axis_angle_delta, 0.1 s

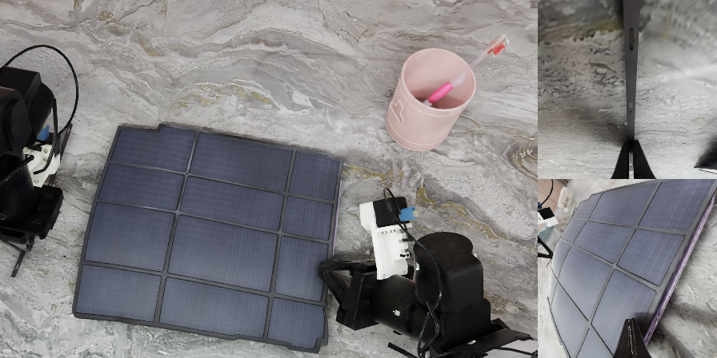R 266 -140 35, 54 64 -55, 30 -76 -58, 0. L 319 234 14, -18 4 -98, -24 -97 1, 4. Camera -5 -2 848, 44 -8 -90, -4 -100 7

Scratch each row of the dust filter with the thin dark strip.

right position: -0.2 -0.2 -0.5; rotation: -0.43 0.88 -0.21 1.7
left position: -0.6 0.2 -0.1; rotation: 0.07 1.00 -0.02 1.6; gripper: 0.0
